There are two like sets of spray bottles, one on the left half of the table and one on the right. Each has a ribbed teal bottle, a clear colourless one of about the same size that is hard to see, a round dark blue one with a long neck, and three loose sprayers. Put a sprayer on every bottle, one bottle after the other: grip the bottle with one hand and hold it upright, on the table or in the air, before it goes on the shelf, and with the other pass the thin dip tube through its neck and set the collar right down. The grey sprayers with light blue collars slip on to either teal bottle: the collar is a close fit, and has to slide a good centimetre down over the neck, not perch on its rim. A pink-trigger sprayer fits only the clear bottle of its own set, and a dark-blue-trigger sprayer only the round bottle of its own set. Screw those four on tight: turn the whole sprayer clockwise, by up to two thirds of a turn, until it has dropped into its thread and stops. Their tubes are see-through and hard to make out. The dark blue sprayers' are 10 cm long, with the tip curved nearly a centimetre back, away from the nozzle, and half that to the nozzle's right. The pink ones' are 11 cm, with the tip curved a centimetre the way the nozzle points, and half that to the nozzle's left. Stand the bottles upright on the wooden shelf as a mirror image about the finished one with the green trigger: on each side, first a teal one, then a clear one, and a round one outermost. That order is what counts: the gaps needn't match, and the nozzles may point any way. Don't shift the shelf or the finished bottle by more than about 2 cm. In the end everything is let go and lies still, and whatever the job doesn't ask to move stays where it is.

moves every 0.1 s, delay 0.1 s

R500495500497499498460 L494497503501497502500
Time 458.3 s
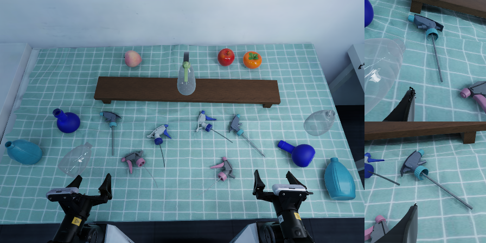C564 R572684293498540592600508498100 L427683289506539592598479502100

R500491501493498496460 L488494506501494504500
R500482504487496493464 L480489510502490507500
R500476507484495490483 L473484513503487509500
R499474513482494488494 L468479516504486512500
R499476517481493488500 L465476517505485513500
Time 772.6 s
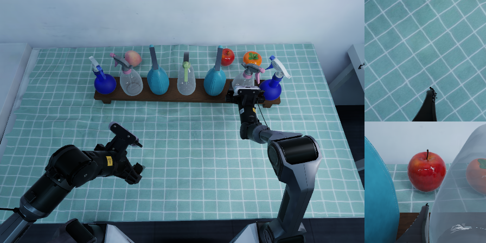C564 R557689383502521598600500498083 L464658295525592531581498441071

R499504498
R499504498
R499504498
R499504498
R499504498
R499504498
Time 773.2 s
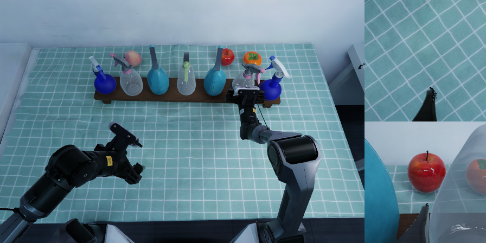C564 R557689383502521598600501497083 L464658295525592531581498441071

R499503499
R499503499
R499503499
R499503499
R499503499
R499503499
R499502499
R499502499
R499503499
R500502499
R500502499
R500502499
R500502499
R500502500500500500518
R500502500500500500518
R500502500500500500516
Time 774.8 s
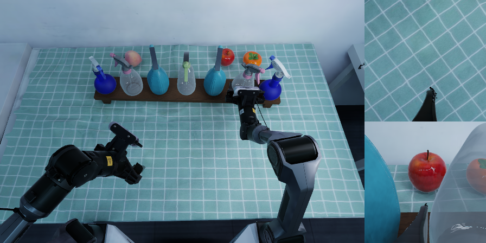C564 R557691382502523597600501498091 L464658295525592531581498441071

R503490504503500500500
R504482506506501500500
R504482506506501500500
R504483506506501500500
R503485505505501500500
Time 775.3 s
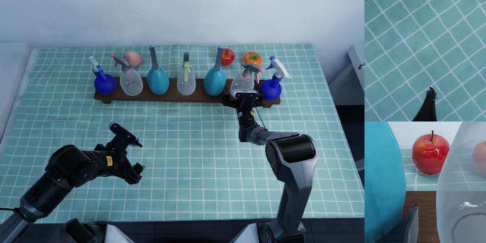C564 R556694381501526597600501499099 L464658295525592531581498441071

R502489503503500500500
R500493496
R500496489
R499494477
R498492467
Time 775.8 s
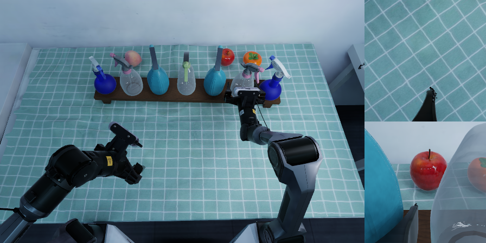C564 R557688381501521598600501498099 L464658295525592531581498441071

R497484460
R497478457
R500475458
R502476459
R502484466496501500500
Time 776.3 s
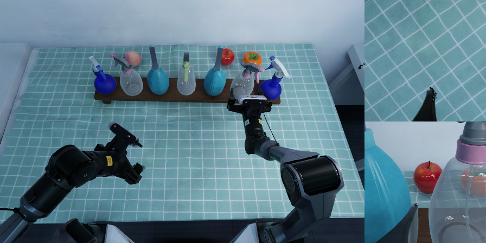C564 R557676366501518598600502499099 L464658295525592531581498441071

R501491472495500500500
R500501483495500499500
R499508490495500499500
R498512494495499499500
R498512495495499499500
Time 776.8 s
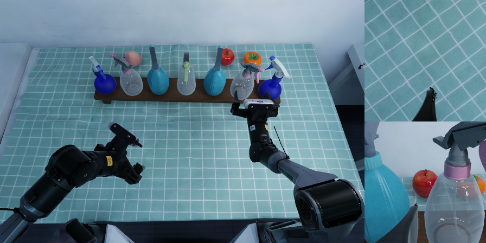C564 R559669359502518598600502498099 L464658295525592531581498441071

R498512496495499499500
R497511496496499499500
R498509497497500499500
R498506498
R500504499
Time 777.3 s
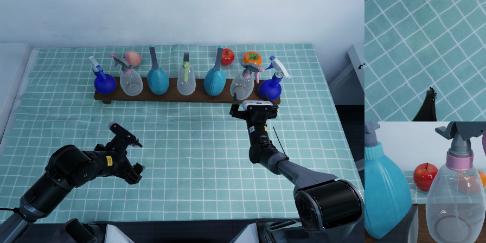C564 R558671358501521598600501498099 L464658295525592531581498441071

R500503500
R500502500
hold
hold
hold
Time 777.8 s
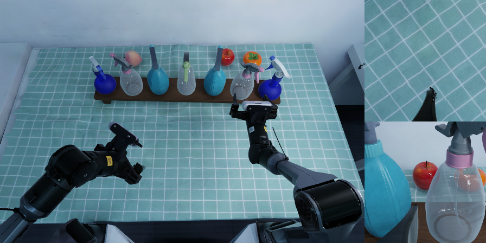C564 R558672358502521598600501498099 L464658295525592531581498441071

hold
hold
hold
hold
hold
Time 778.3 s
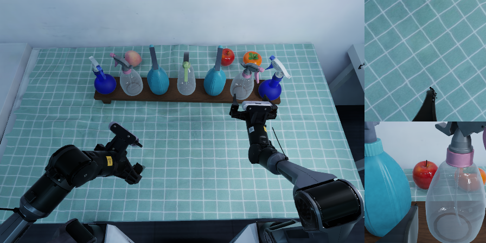C564 R558672358502522598600501498099 L464658295525592531581498441071

hold
hold
hold
hold
hold
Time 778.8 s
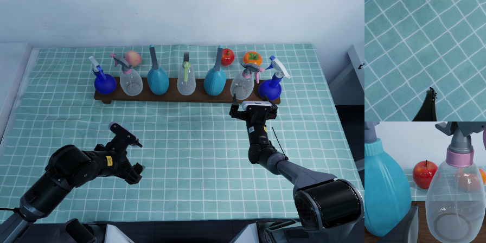C564 R558672358502522598600501498099 L464658295525592531581498441071

done
